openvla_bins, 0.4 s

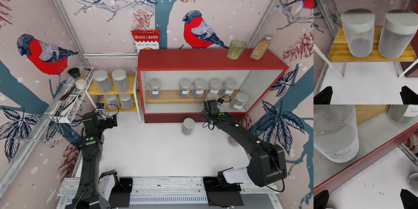R 371 67 844, 43 -5 90, 83 41 -38, 91. L -291 66 764, -1 -40 92, 100 -1 1, 92. Camera 883, 0 -65 -76

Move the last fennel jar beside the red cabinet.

86 139 126 119 138 146 255 128 128 128 128 128 128 255
